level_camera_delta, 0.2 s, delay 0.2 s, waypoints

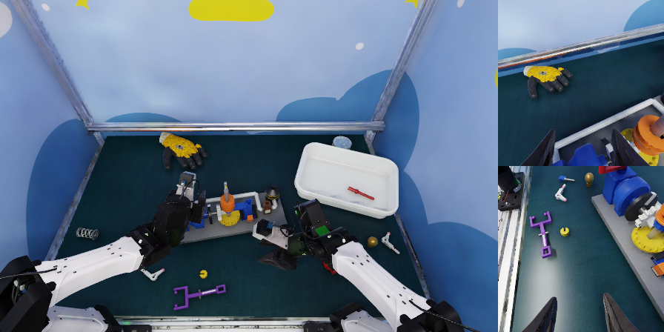R 41 757 317, -77 63 10, 17 6 98, 44. L -165 702 476, 14 34 93, 97 13 -20, 55. Camera 883, 0 77 64, 100 0 0

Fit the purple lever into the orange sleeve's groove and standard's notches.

R454524473505477488499 L439499483480528511499
